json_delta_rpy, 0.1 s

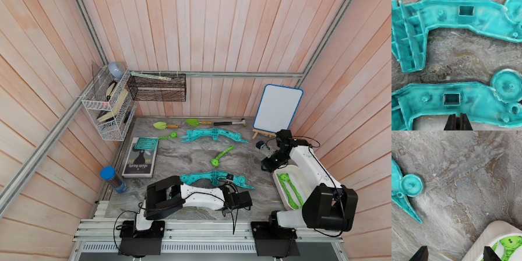R 268 -307 143, 16 11 -98, 57 -82 0, 50. L 147 -87 57, 50 -14 -86, -28 -96 -1, 4. Camera -128 67 886, 65 -1 -76, 0 -100 1

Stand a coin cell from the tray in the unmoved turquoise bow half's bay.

{"right": {"grip": 0.54}, "left": {"grip": 0.01}}
